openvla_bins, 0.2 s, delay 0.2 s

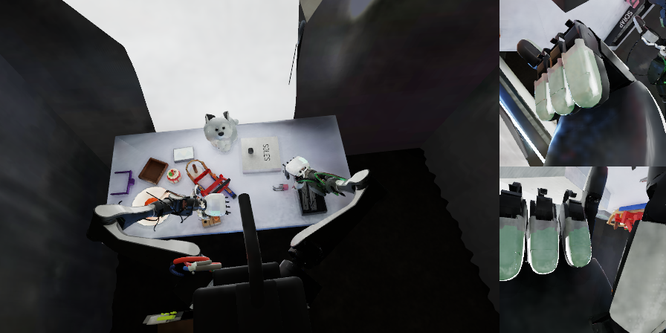R 196 75 1356, -49 63 60, 46 78 -43, 40, tips 28 100 70, 35 37 77, 15 70 -3, 30 67 -19, 44 66 -31. L -155 217 1266, -5 48 87, 97 -17 15, 28, tips 7 -101 86, 6 -48 89, 16 -80 19, 36 -79 13, 54 -79 7. Camera 1281, -1 -48 -88

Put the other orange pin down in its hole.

128 129 128 128 129 127 102 128 128 128 128 128 128 128 128 128 128 128 128 128 128 128 128 132 135 128 128 128 88 128 128 128 128 128 128 128 128 128 128 128 128 128 128 128
